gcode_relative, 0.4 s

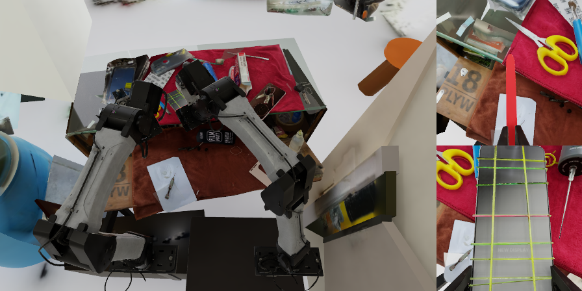R 373 71 272, 43 31 -85, 58 -81 -1, 74. L 311 230 275, 48 33 -81, 57 -82 0, 8. Camera -105 -11 879, 52 1 -85, 2 -100 0

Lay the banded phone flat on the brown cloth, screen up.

T1 G91 G1 X-0.2 Y0.3 Z0.3 A0.3 B0.0 C0.1 S60.3
T2 G91 G1 X0.0 Y0.0 Z0.0 A0.0 B0.0 C0.0 S0.0
